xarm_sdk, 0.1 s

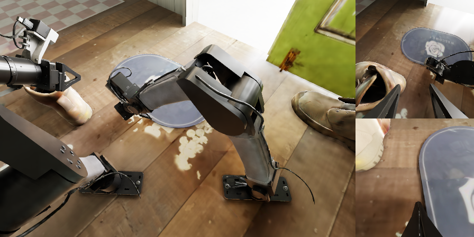R 287 232 29, 46 50 -74, 75 -67 1, 0. L 244 333 238, 67 -20 -71, -28 -96 1, 58. Camera -81 -4 546, 52 5 -85, 4 -100 -3
right.set_servo_cartesian([287.1, 231.9, 28.8, 178.9, -42.4, 48.9])
right.set_gripper_position(0)
left.set_servo_cartesian([243.7, 332.6, 238.4, 179.1, -44.5, -15.4])
left.set_gripper_position(539)

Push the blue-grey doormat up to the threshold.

right.set_servo_cartesian([286.0, 254.1, 40.7, 179.5, -45.4, 50.1])
left.set_servo_cartesian([243.7, 332.6, 238.4, 179.0, -44.6, -15.4])
left.set_gripper_position(540)
